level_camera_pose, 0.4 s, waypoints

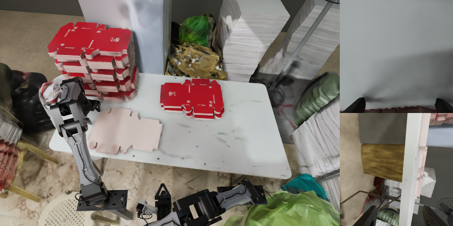R -20 905 189, -6 31 95, -4 -95 30, 58. L -417 892 578, 16 99 -7, 33 1 94, 87. Camera 907, 1 83 56, 100 -1 0
R495726297494531595496405530058 L396723395516599493533501594087

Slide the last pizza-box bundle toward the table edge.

L398723393516598492533502594086
